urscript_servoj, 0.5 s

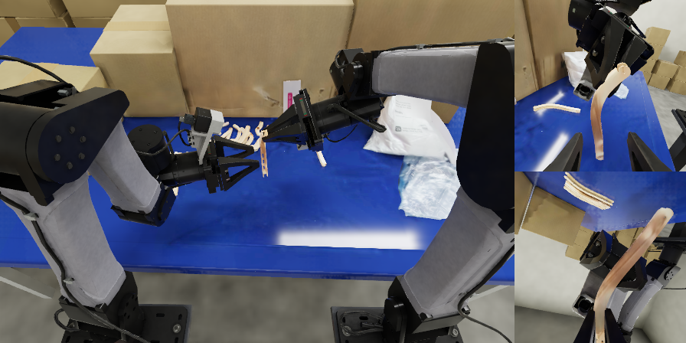R joints 10 101 70 -51 -70 76, 296 -11 183, -12 94 -32, -89 -24 -38, 10. L joints -11 107 20 89 66 -13, 279 25 139, 23 -97 0, -95 -23 21, 45. Camera -75 3 562, 60 1 -80, 1 -100 -1
servoj([0.1768, 1.7557, 1.2292, -0.8851, -1.2266, 1.3182]) # right
rq_move(228) # right
servoj([-0.1850, 1.8601, 0.3568, 1.5451, 1.1475, -0.2348]) # left
rq_move(130) # left

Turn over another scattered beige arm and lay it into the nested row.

servoj([0.1768, 1.7631, 1.2312, -0.8872, -1.2266, 1.3131]) # right
rq_move(255) # right
servoj([-0.2387, 1.8814, 0.3903, 1.5344, 1.0503, -0.2360]) # left
rq_move(128) # left
